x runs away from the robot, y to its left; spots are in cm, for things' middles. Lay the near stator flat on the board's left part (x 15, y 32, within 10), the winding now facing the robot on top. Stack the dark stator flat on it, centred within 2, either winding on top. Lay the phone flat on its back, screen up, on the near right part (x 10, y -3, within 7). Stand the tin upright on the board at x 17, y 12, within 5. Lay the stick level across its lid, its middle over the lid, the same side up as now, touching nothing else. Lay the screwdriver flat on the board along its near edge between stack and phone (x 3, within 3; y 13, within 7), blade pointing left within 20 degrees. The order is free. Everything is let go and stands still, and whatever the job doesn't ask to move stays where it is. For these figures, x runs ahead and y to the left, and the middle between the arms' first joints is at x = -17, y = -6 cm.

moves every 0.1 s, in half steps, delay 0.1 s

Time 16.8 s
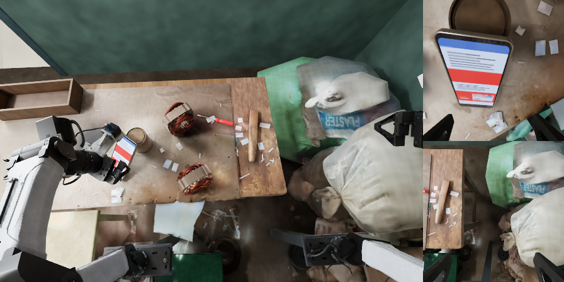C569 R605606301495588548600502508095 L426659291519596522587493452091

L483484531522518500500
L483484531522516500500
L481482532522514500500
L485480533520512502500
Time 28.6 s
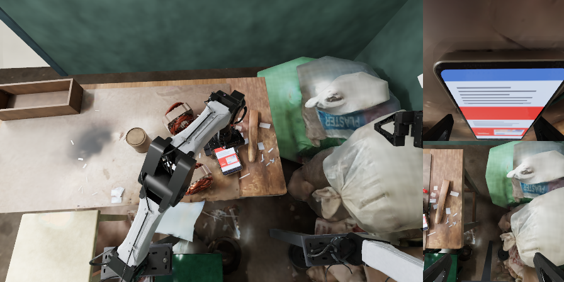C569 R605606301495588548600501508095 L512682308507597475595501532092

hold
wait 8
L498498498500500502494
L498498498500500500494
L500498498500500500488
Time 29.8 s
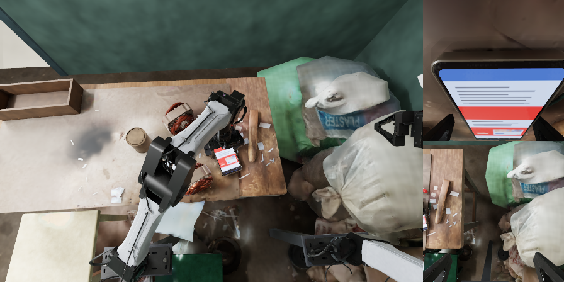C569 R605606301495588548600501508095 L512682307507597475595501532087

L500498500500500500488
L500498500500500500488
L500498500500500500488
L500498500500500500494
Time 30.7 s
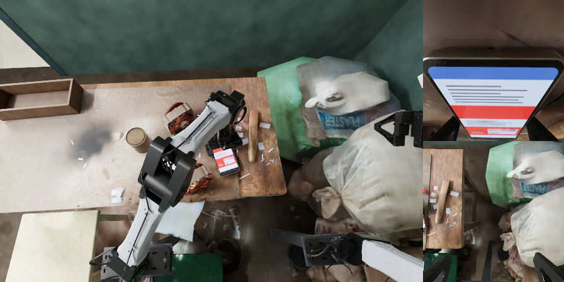C569 R605606301495588548600501508095 L512682307507596475595502532076

L508498481
L510498477
L512500477
L514498481
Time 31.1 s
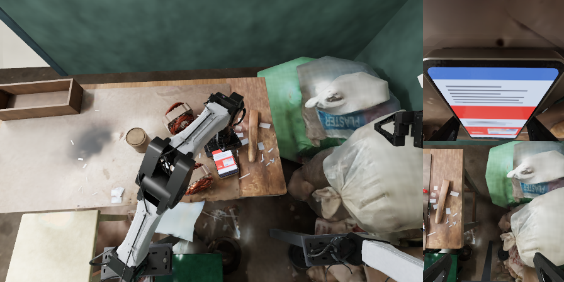C569 R605606301495588548600501508095 L511682305507596474595502532077

L515498485
L515498487
L515498489
L515498489
L515498489
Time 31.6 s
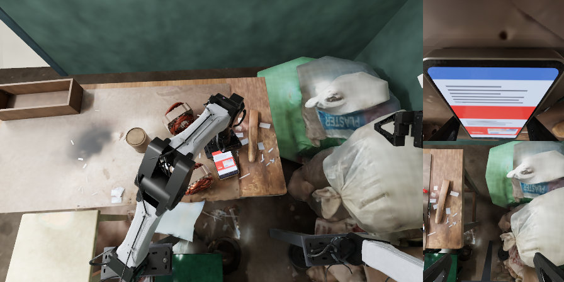C569 R605606301495588548600501508095 L511682304507596474595502532076

L513498491
L511500495
L506500501
hold
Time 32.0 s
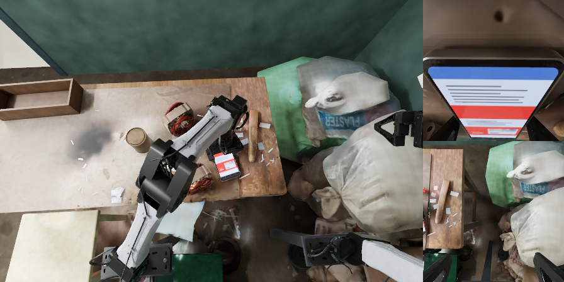C569 R605606301495588548600501508095 L512682303506596474595503532077

L502500504
L502500504
L502500504
L502500504
L502500504
L502500504
L502500504
L502500504
L502500504502500498514
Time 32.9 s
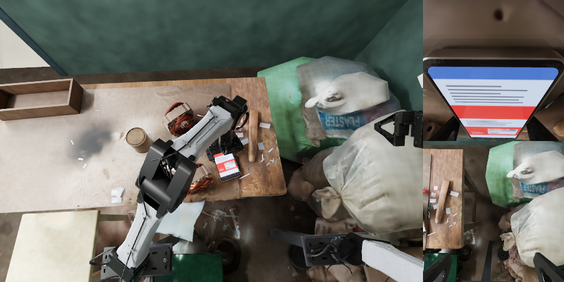C569 R605606301495588548600501508095 L512682303506596474595503532077

L502500504502500498513
L502498504502500498509
L500494504
L500494502
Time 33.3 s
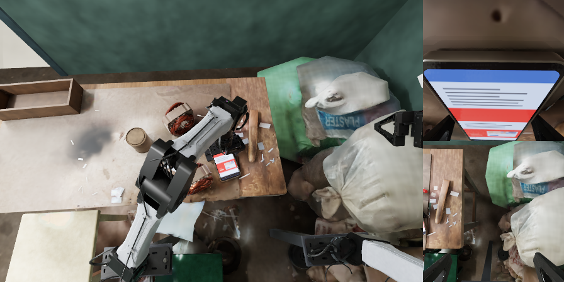C569 R605606301495588548600501508095 L513683303506597475595502532089

L498494500
L500478502504500502500
L501460506508500503500
L505432512514500505500
L509408517519500508500
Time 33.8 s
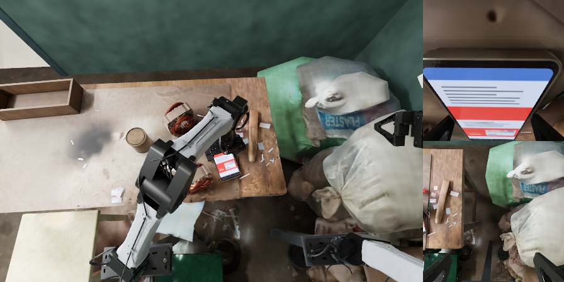C569 R605606301495588548600501508095 L513681303506597476595502532089

L507400513525508514500
L500406502526516522500
L491432487523524532500
L484454480523530538500
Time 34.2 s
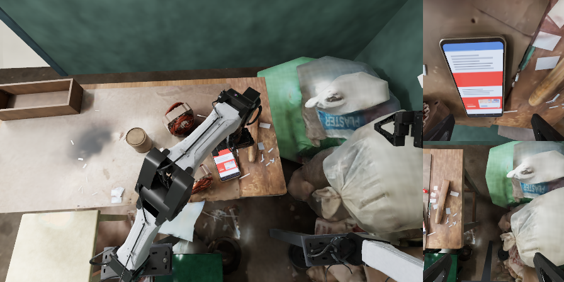C569 R605606301495588548600501508095 L517668305502599488596501527089

L478468480522534540496
L475470484522536540500
L475466488524538540500
L473466488524538542500
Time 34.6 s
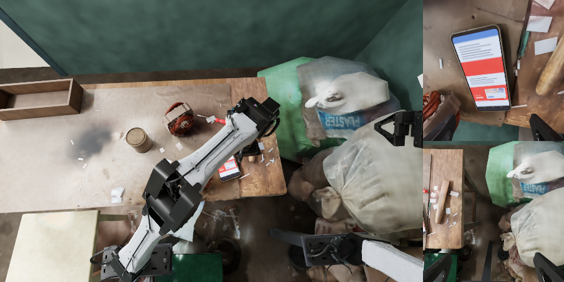C569 R605606301495588548600501508095 L518664300484599501598516509086

L469468483524540542500
L468470481524540544500
L464468479524538544494
L468464481526538543494
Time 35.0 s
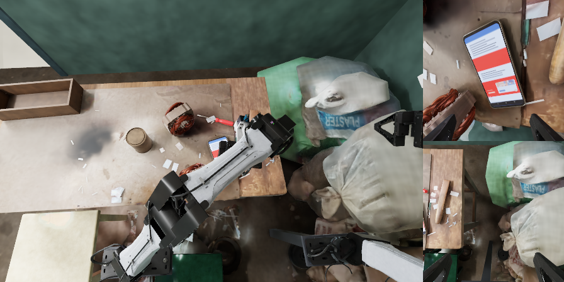C569 R605606301495588548600501508095 L517661295468594515594533493083

L464464477526538543500
L464462477526538543500
L464462475528538543500
L464464475528538541500
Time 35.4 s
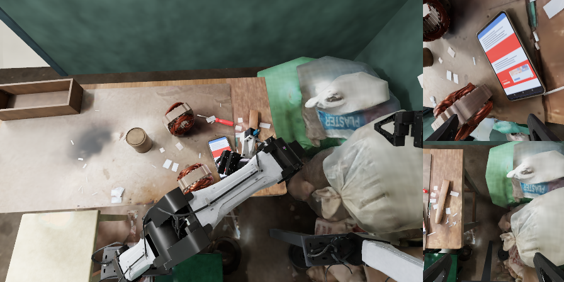C569 R605606301495588548600501508095 L513658288456584530583551479080

L462466474528538541495
L466468475528538541495
L470470479529538539500
L470474479529538539500
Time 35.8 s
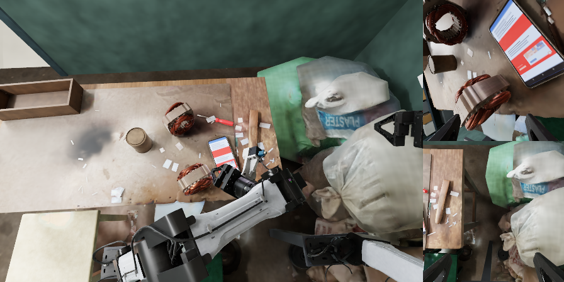C569 R605606301495588548600501508095 L508656281448573545569566471075

L470478479529540539500
L472478479531540537500
L474482482531540535500
L475484484531540535500
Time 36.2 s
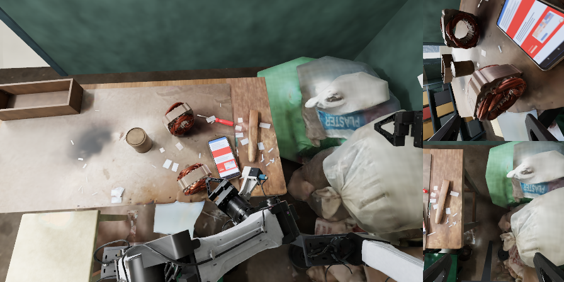C569 R605606301495588548600501508095 L502656273447556563545582465075

L479486486529536531500
L485486491528532527500
L491486493524528520500
L498484502521520512500
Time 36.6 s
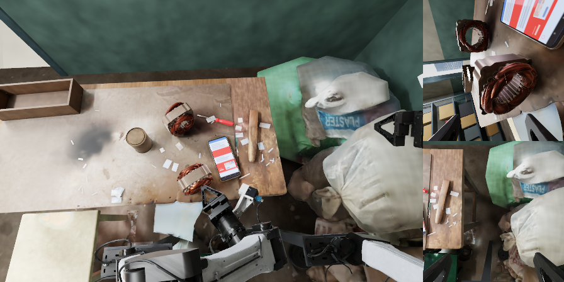C569 R605606301495588548600501508095 L497657268451542576525591467075

L500484502517518510500
L500484502517516508500
L496488498515518511500
L496488496515518513500
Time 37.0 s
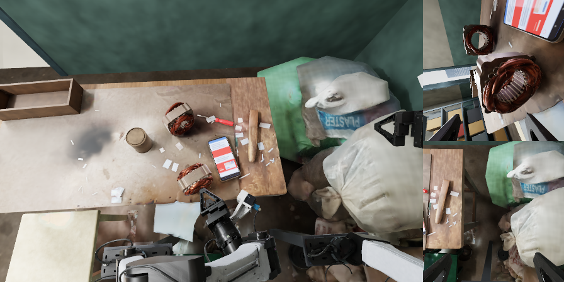C569 R605606301495588548600501508095 L496657267454536581518593469075

L496488496515518513500
L498488498513516511500
L500488502511512509500
L502488504509508507500
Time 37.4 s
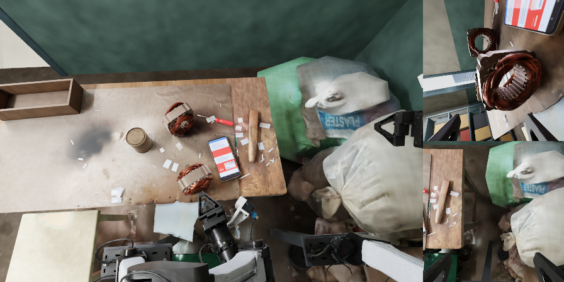C569 R605606301495588548600501508095 L495657265458531585513595471075

L503486506508506505500
L501488506507506507500
L501488506507506507500
L501488506507506507500
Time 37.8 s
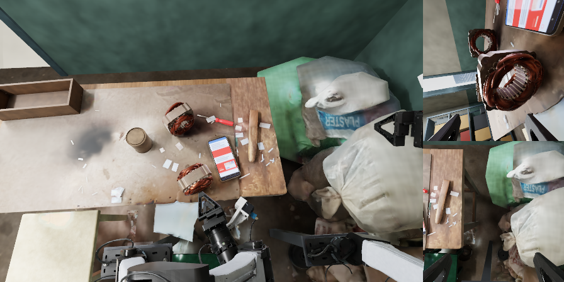C569 R605606301495588548600501508095 L495657265459530586514595473075

L502490504505504509500
L500492502503504508500
L500496502501502506500
hold
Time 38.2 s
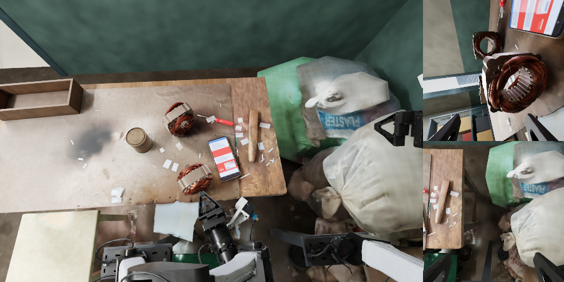C569 R605606301495588548600501508095 L496655266460527587511596475075

hold
L500504500
L500506500
L500504500
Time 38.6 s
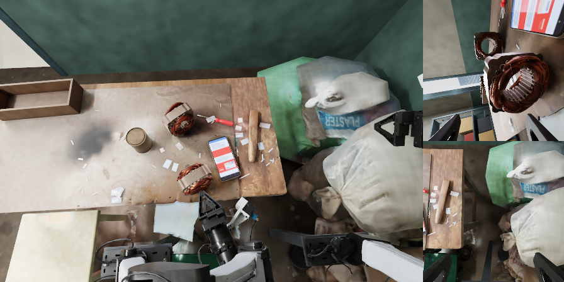C569 R605606301495588548600501508095 L496655266460527588510596475075

hold
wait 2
L497506512500494500500
L492510523502490500500
L486516543504484502500
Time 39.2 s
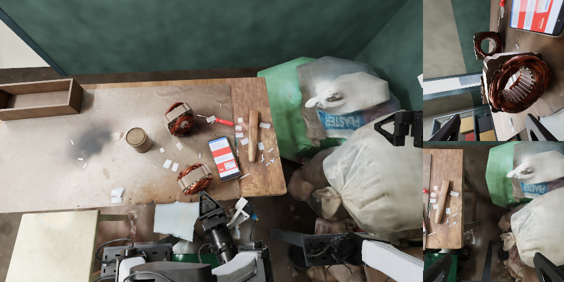C569 R605606301495588548600501508095 L495656267458526587509596475075

L481518555508482501500
L490514543508488499500
L491510537510490497500
L493508533512492497500
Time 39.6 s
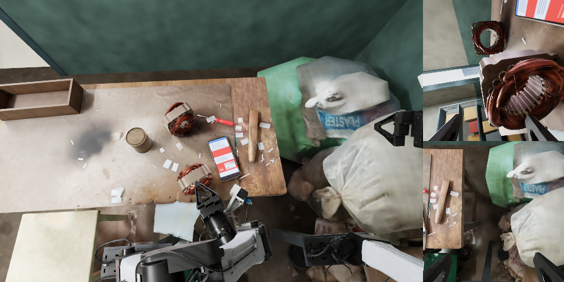C569 R605606301495588548600501508095 L491658274449523583507597478075

L491508535512492497500
L489506531510492499500
L490500525508494499500
L494498520506498499500
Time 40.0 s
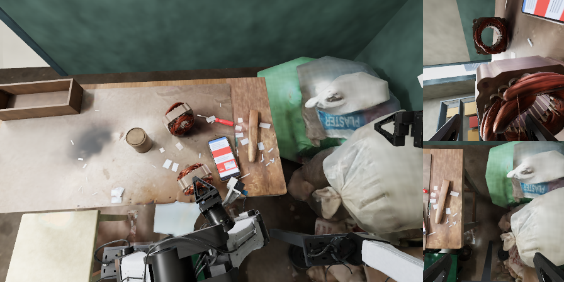C569 R605606301495588548600501508095 L489660278445519582508598483075

L492498519
L490500519504498500500
L493502515
L493504513
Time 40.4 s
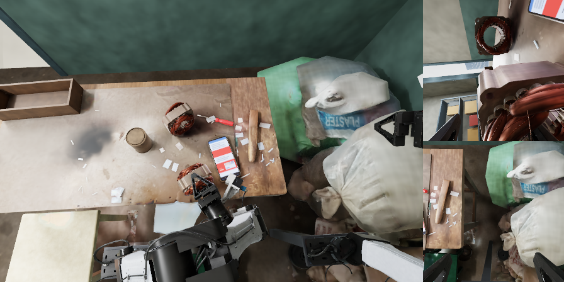C569 R605606301495588548600501508095 L488660280444517581508598484075

L495504512
L495506512
L493506509
L495504506
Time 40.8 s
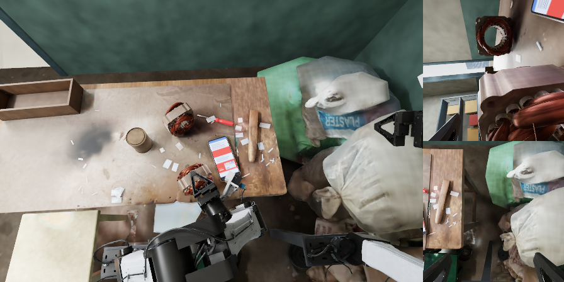C569 R605606301495588548600501508095 L487660282444517581508599485075

L496504504
L498502504
L498502504
hold
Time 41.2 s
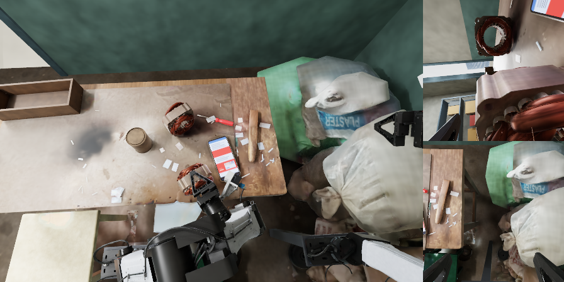C569 R605606301495588548600501508095 L487660282444517581507599485075

hold
hold
hold
hold
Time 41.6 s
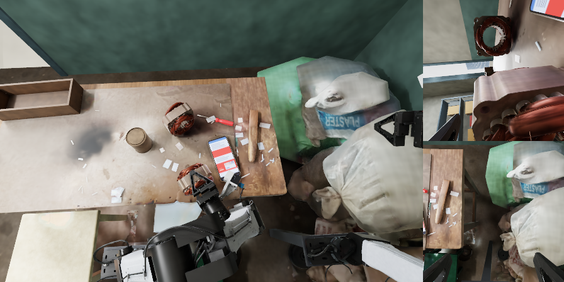C569 R605606301495588548600501508095 L487661282444517581507599485075

hold
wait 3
L500496500500500498460
L500496500500500498460
L500498500500500498460
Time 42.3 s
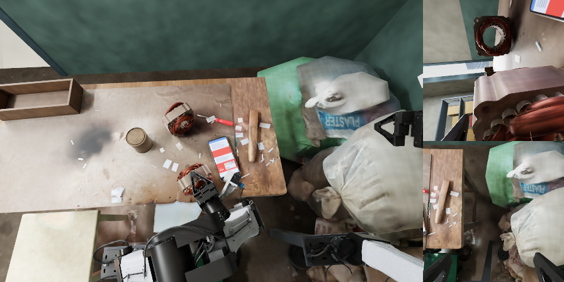C569 R605606301495588548600501508095 L487661282444517581508598485037

L500496500500500500463
L502496498500500500464
L502498496500500500465
L502500496500500500466
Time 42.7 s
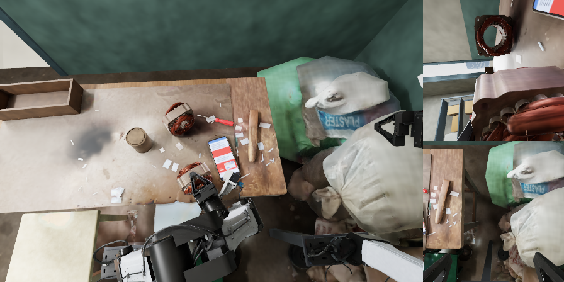C569 R605606301495588548600501508095 L486661283444517581508599485034

L502500496500500500466
L502500496
L500496498494500495490
L500494500489500493490
L498490504479500486490
L495486510472500481490
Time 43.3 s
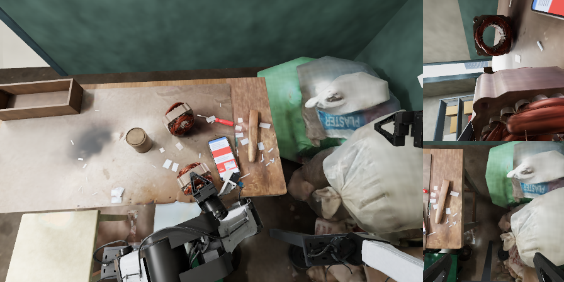C569 R605606301495588548600501508095 L486660283444522580511598481031

L492484517466500477469
L494478524464504477470
L497470530464508479470
L499462532466512481490
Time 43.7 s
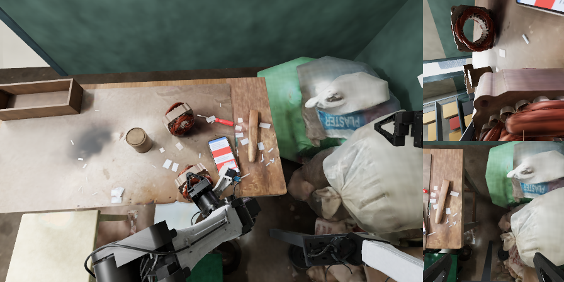C569 R605606301495588548600501508095 L484661282447550569530587460030

L501456534469514483490
L499446538473514484490
L496440540478512482490
L498432544480510478490
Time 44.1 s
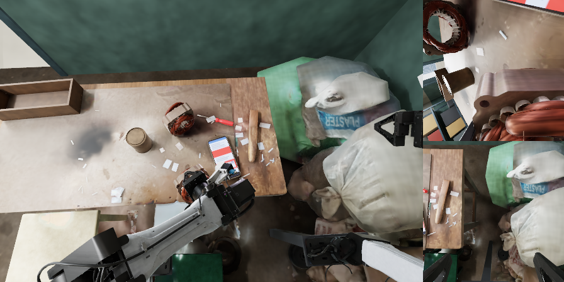C569 R605606301495588548600501508095 L483663282455571554539570440030

L504424549482508474490
L509414553487508471490
L513406557489508467490
L513404555489506465490
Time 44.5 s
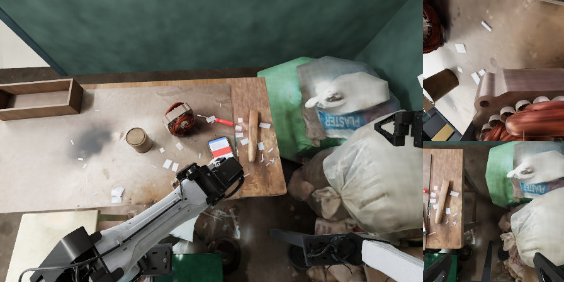C569 R605606301495588548600501508095 L481663283465588532548546425030

L512412547498508474490
L512424539508508483490
L513434533515510489490
L511438531517508489490
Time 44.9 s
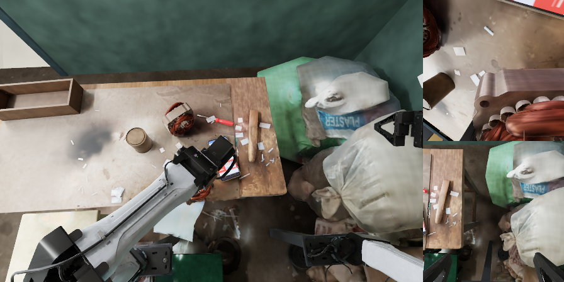C569 R605606301495588548600501508095 L481660284471593523551535422030

L513436537521506490490
L514436541523504488490
L516438540523504488490
L513446537521502490490
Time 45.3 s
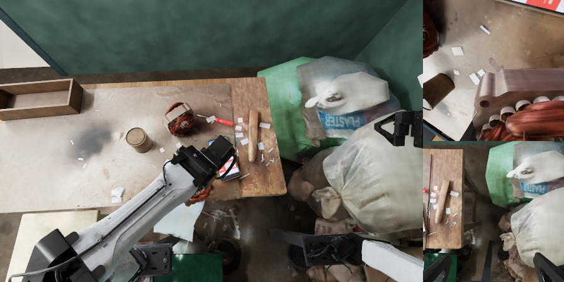C569 R605606301495588548600501508095 L482656285474593525549535421030

L505466529517500493490
L498488518510498501490
L495504510
L499506506
